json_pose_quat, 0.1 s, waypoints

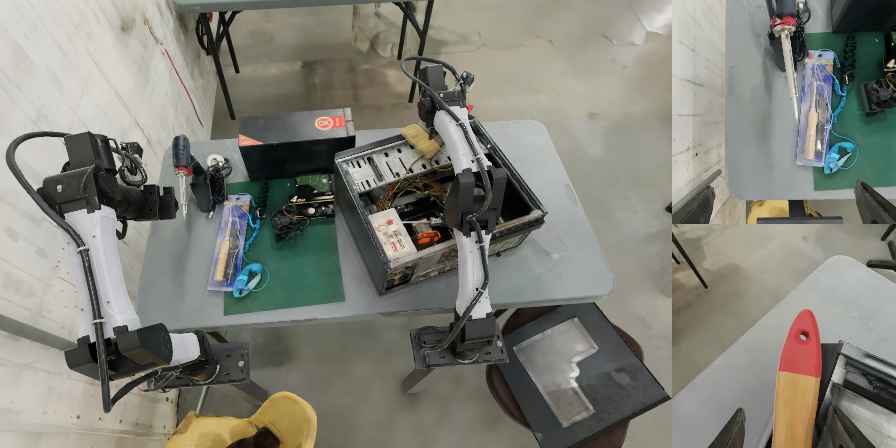R 581 -371 186, 50 -56 -66, -74 -68 1, 51. L 268 355 307, 46 -1 -89, -1 -100 0, 92. Camera -187 -2 979, 50 -3 -87, -7 -100 -1
{"right": {"position": [0.581, -0.371, 0.186], "rotation": [0.172, 0.835, -0.364, 0.374], "gripper": 0.051}, "left": {"position": [0.268, 0.355, 0.307], "rotation": [0.002, 0.972, -0.003, 0.237], "gripper": 0.092}}

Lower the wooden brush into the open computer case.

{"right": {"position": [0.579, -0.372, 0.188], "rotation": [0.178, 0.832, -0.369, 0.373], "gripper": 0.052}, "left": {"rotation": [0.002, 0.971, -0.003, 0.237]}}
